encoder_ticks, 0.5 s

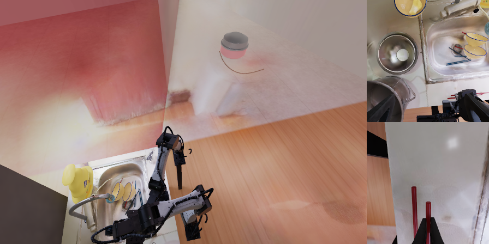R joints 63 111 72 -41 -10 -31, 152 124 177, -8 23 -97, 99 9 -6, 5. L joints 12 78 98 -84 7 11, 278 267 456, 44 -3 -90, -3 -100 2, 94. Camera 69 383 1334, -11 -60 -79, -98 18 0
2762,3310,2868,1578,1936,1693,5,2182,2935,3160,1091,2125,2178,94

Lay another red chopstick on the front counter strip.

2773,3300,2803,1705,1936,1719,0,2182,2935,3160,1091,2125,2178,94
